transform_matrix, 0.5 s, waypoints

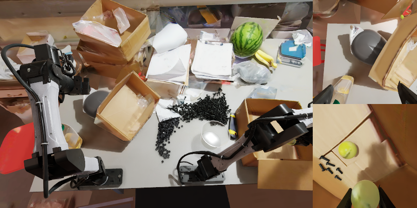R 102 -617 122, 0 -6 -100, -70 -71 4, 36. L 273 280 312, 48 2 -88, 3 -100 -1, 92. Camera -177 -34 865, 55 0 -83, -3 -100 -2
right matrix: 0.715 -0.700 -0.002 0.102 -0.699 -0.713 -0.056 -0.617 0.038 0.041 -0.998 0.122; gripper: 0.036
left matrix: 0.879 0.028 0.476 0.273 0.020 -1.000 0.022 0.280 0.477 -0.010 -0.879 0.312; gripper: 0.092

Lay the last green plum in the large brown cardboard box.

right matrix: 0.831 -0.557 -0.006 0.101 -0.557 -0.831 0.017 -0.608 -0.014 -0.011 -1.000 0.052; gripper: 0.032
left matrix: 0.879 0.027 0.477 0.273 0.019 -1.000 0.022 0.280 0.477 -0.010 -0.879 0.312
